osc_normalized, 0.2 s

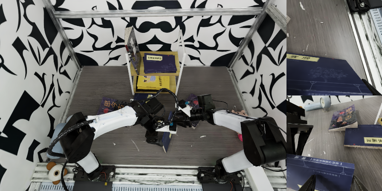R 261 -94 108, 7 91 -41, 98 -14 -14, 51. L 154 -27 114, -22 -54 -81, -96 24 11, 79. Camera -122 45 873, 57 3 -82, 2 -100 -2

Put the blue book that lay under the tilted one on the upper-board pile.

[-0.001, -0.001, -0.002, -0.003, -0.005, -0.004, -0.13, -0.001, -0.001, 0.003, 0.003, -0.002, 0.004, -0.71]
